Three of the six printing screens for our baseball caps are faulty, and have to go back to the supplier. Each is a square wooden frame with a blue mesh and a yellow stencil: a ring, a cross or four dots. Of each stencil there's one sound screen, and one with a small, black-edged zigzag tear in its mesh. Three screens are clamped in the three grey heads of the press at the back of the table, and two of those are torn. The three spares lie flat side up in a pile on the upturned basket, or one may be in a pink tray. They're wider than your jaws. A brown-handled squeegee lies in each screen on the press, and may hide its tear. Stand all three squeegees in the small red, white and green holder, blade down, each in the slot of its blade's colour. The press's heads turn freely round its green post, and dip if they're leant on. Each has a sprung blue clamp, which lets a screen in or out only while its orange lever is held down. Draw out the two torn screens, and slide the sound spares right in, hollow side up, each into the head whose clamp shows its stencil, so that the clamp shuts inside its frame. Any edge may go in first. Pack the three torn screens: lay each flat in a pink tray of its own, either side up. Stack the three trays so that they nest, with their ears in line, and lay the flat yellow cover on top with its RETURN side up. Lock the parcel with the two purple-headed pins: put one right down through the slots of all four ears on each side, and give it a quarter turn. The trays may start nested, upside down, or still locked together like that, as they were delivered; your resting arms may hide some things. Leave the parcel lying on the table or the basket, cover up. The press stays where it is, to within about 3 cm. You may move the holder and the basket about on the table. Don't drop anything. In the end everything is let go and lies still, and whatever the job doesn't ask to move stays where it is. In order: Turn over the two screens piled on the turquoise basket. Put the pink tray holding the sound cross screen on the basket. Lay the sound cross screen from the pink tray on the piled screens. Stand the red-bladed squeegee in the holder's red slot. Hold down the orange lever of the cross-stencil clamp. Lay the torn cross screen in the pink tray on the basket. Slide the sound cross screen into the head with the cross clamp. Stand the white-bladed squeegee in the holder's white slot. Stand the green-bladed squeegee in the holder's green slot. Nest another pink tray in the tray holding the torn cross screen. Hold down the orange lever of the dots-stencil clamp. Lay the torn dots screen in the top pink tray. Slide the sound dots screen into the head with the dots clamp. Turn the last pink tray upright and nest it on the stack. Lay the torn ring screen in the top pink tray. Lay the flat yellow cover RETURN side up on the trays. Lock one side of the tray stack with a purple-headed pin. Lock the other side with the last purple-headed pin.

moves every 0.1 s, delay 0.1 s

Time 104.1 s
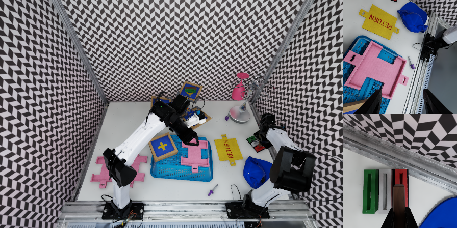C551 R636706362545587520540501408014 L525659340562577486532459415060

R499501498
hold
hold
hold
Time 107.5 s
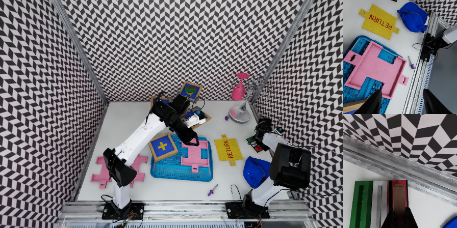C551 R641713363556580523539499408014 L525659340562577486532459415060

R500500499
R498500499
R496501498
R494501497
R493500497
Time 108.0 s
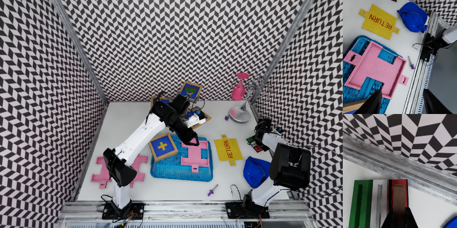C551 R640713363556580523539498408014 L525659340562577486532459415060

R496499497500501503490
R497500496499502505490
R498500497499502508490
R498501498498501510490
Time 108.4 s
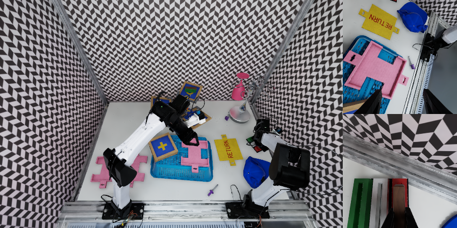C551 R639714363556580522539498408014 L525659340562577486532458415060

R498503500497500511490
R499504500497501512490
R499506500497501510490
R499507500498500509490
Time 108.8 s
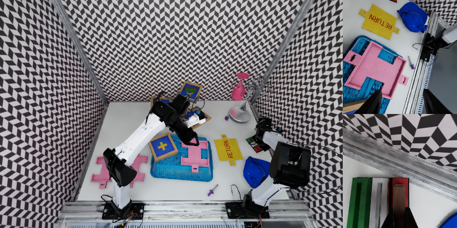C551 R639715363550584519539497408014 L525659340562577486532458415060

R499506500499500507490
R498506499500500506490
R498508498499500506490
R498508499499500506490
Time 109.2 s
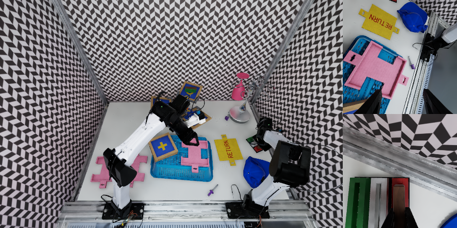C551 R639715363549585519539498408014 L525659340562577486532458415060

R498507499499500506490
R498507499499500505490
R498507499499500505490
R498507498499500505490
R498507498499501505490
R498507498499501505490
R498507498499501505490
R498507498499500505514
R498507498499500505510
R498507499499500505508
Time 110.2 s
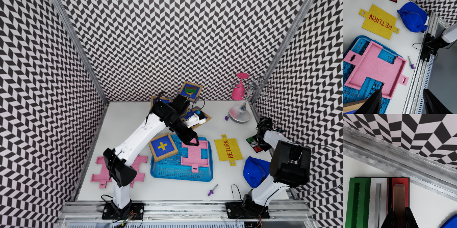C551 R639717363547586518539498408024 L525659340562577486532458415060

R499503499500501504500
hold
R500496501
R500496502
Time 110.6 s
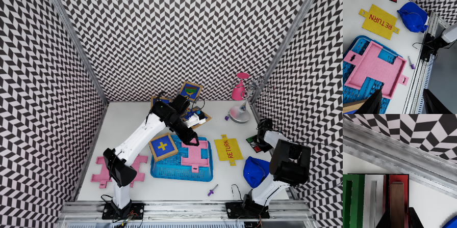C551 R639719362544588517539498408023 L525659340562577486532458415060

R501489502 L500498508502499500460
R501483502 L499496517504498499460
R501477502 L499493532507496498460
R501474500 L499490543511494497480
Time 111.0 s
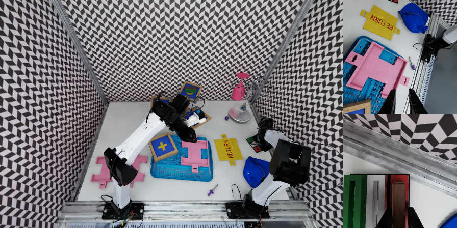C551 R639716362544589516539498408023 L525659343563577488534459415007

R500473499 L499489542512495497493
R500477499 L499490543514495498500
R500481498 L500491546515495498500
R500485498 L500492549516495497500
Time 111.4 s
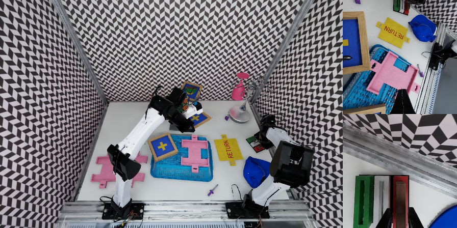C551 R639712363544588517539498408023 L525657354565576497537464415000

R499485499501499499500 L499494552517494497500
R497484502502498499500 L499495553517494497500
R496483503503498498500 L500494553518494497500
R493480505503496498500 L501496554518494497500
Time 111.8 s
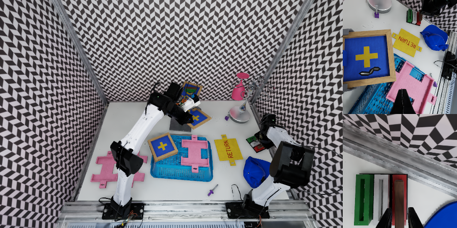C551 R638710362543589516539497408023 L525657370567573510543473414000

R490478506503494498500 L501498555519494497500
R488477507503493498500 L501498554518494497500
R479474511503488498500 L501500555519493496500
R473471513503484498500 L501501556519493496500
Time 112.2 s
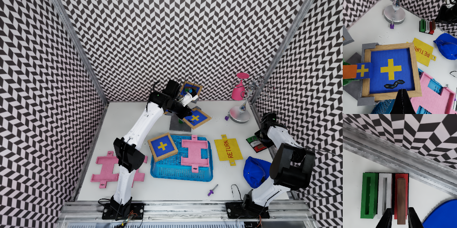C551 R637706363543588518541498409023 L525660382568570521547480414000

R470470514503482498500 L501502554519493497500
R467468515504480498500 L499506555518493497500
R465469516504479498500 L498512555517493498500
R468473514503481499500 L496511549515494498500
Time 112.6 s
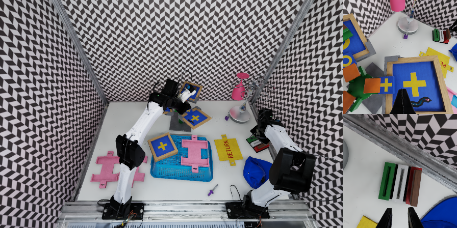C551 R627699368539588528558501418023 L524663397569564535552490415000

R466473515503480499506 L495509540513495499500
R464472515503479498506 L494506530511497499500
R468475513503481498500 L495501522510498499500
R466473514504480498500 L497499516509499500500
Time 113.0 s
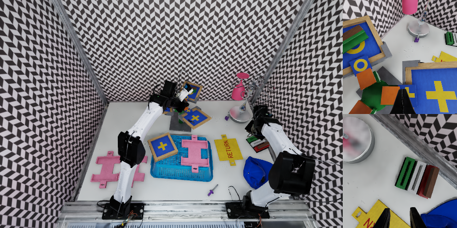C551 R617693373533587536572502430028 L522668405568560541555494417000

R465472514504479498500 L498497512507499500500
R468475513504481499500 L500494509507499500500
R465473514505479499500 L499494508506499500500
R464473514505478499500 L499495508505499501500
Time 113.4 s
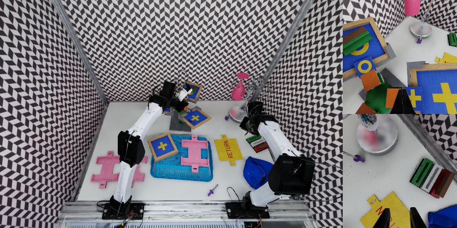C551 R608688377526586543583503444028 L522669406569559542555495417000

R467475512504481498500 L499493507505499501500
R464473514505479498500 L499493507505499501500
R463474514504478499500 L499493506504499500500
R468479512504481499500 L500494505503499500500
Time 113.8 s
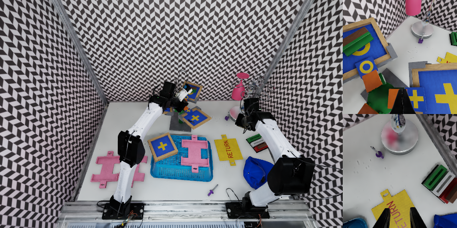C551 R598681381518585550592504461028 L522668407568559544555498417000

R465480514503479499500 L500496503
R462484514502478498500 L500498502
R466487513502480499500
R463487514502479499500 L500504499
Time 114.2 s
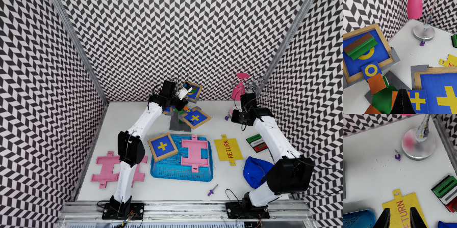C551 R589675385509583555597504478028 L522666408568557546556500417000

R461487514502478499500 L500503499
R465488514502481499500 L500502499
R462487514502479499500 L500502499
R460487514502477498500 L500502499
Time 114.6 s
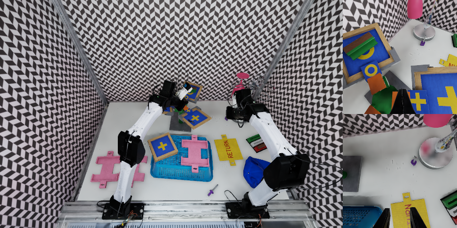C551 R581671389500582557600504493028 L522667409568557546556500417000

R465489512502480499500 L500502499
R462489512503478499500 L500502499
R460489512502477499500 L500502499
R465490511502480499500 L500502499
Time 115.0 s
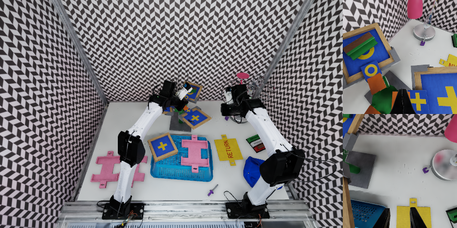C551 R571667394489581558599503514028 L522667409568557546556500417000

R460489512502478499500 L500502499
R460491510502478499500 L500502499
R464492510502480499500 L500502499
R465497507502481499500 L500502499
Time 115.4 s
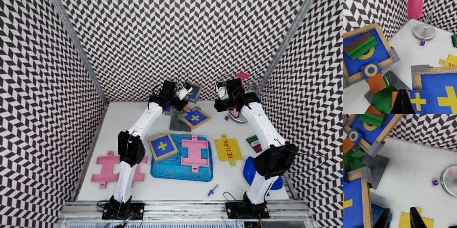C551 R560663399479579557595502531028 L522667409568557546556500417000

R468500505501482499500 L500502499
R469500505501483499500 L500502499
R471500505501485500500 L500502499
R477500502501488500500 L500502499
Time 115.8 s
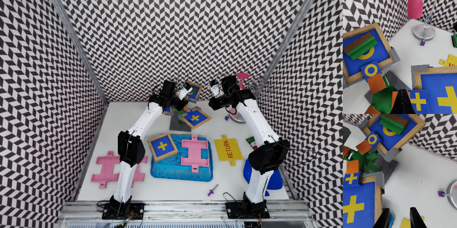C551 R554662401473579555591501542028 L522667409568557546556500417000

R480503500501490500500 L500502499
R482504499501492500500 L500502499
R482506499501493500500 L500502499
R481507500501493501500
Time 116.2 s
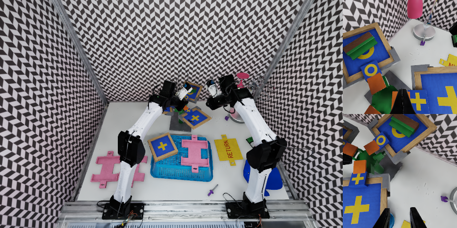C551 R551662401470579553588501548028 L522667408568558546556500417000

R482509500501493501500
R483511501501494501500
R485509501501495500500
R487505502502495501500
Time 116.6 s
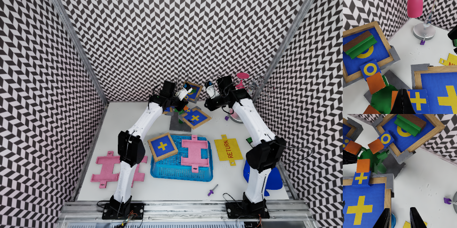C551 R549664400469580551586501550028 L522667408568558545556499417000

R488503502502496501500
R490503502502496501500
R490503502502496500500
R490504502502496500500
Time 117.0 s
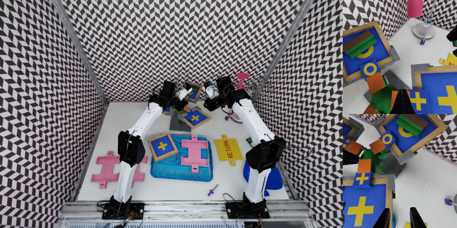C551 R548664401468579552586501551028 L522668408568558545556499417000

R491502501501497501500
R494502501
R497501501
hold
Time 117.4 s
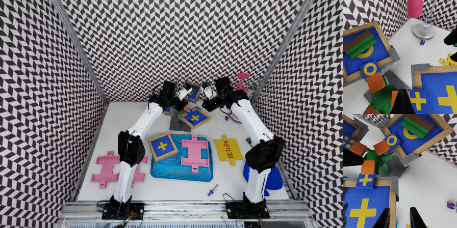C551 R546665401466579552584501553028 L522668408568558545556499417000

R500502500
hold
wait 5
L496507500
L493516501
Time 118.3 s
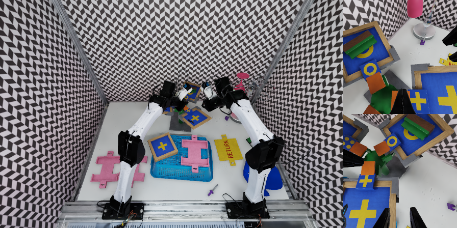C551 R546665401466578552584501554028 L522669408567559545556499417000

L492518501
L492505503505500497500
L495492502506501497500
L496498501504500499500
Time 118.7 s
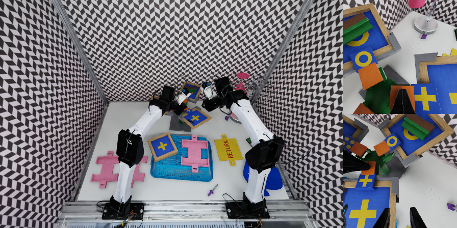C551 R546665401466578552584501554028 L521676408568559544556498417000

L496504501
L496507500
L496508499
L496510499
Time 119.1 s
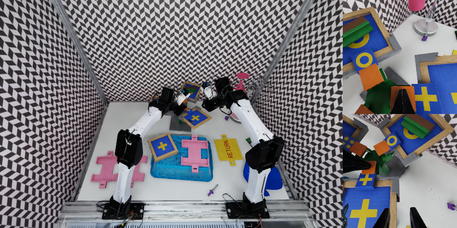C551 R546665401466579552584501554028 L521677409569556546556499417000

L496512497
L497514495
L498515494498501502500
L499515493497501502500
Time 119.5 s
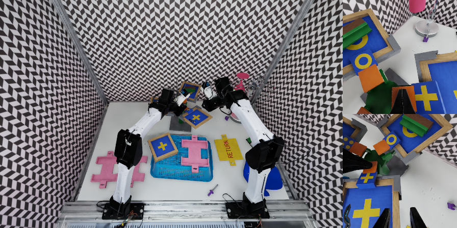C551 R546665401466579552584501554028 L521678409569554547556501417000

L499514493496501503500
L498513493496501503500
L498513492495501503500
L498513492495501503500
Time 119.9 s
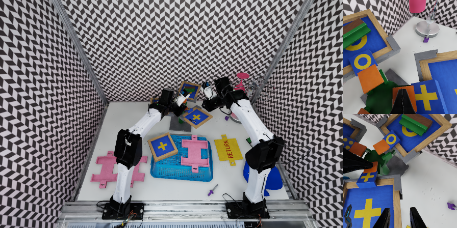C551 R546665401466579552584501554028 L521678409569554548556501417000

L498513492495501503500
L498513492495501503500
L498512493495501503500
L498511493496501503500
L498510495496500502500
L498510495496500502500
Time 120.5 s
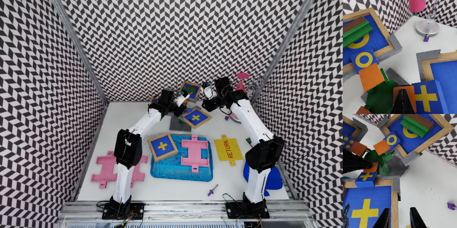C551 R546665401466579552584501554028 L520679409569554548556502417000

L498509495496500502500
L499509496496500502500
L499509496496500502500
L499509496497500502500
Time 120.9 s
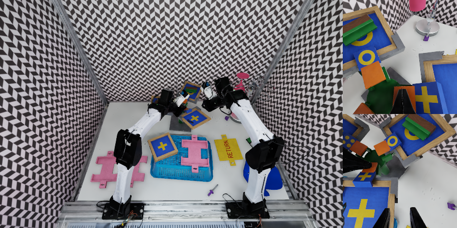C551 R546665401466579552584501554028 L520679409569555547556501417000

L500509496497500502500
R494507496501501499500 L500509496497500501500
R489513492502502499500 L500509496497500501500
R489511491502503499500 L500509496497500501500
